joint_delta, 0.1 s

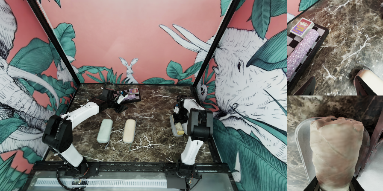R joints -5 109 74 -62 -2 -13, 309 -330 35, -13 6 -99, 11 -99 -7, 40. L joints -26 97 69 -20 19 21, 398 80 141, 45 -55 -71, -77 -64 0, 65. Camera -119 -60 889, 63 -1 -77, 1 -100 1

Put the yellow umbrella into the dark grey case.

R512457440570519510485 L500500500500500500501
